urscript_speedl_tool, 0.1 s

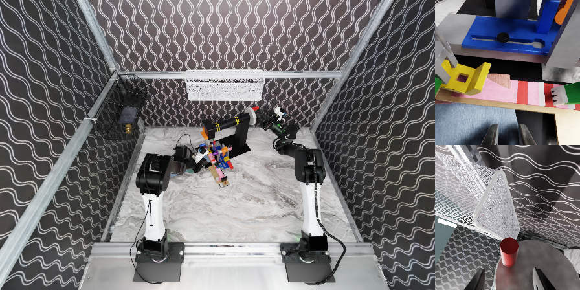R 230 654 746, -72 -35 60, -16 93 34, 44. L -73 882 585, 71 53 46, 54 1 -84, 20. Camera 900, 0 78 63, 100 0 0

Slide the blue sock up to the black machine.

speedl(in_tool([0.000, 0.000, 0.000, 0.00, 0.00, 0.00]), a=5) # right
rq_move(135) # right
speedl(in_tool([0.033, 0.021, -0.080, -0.09, 0.01, -0.01]), a=5) # left
rq_move(202) # left
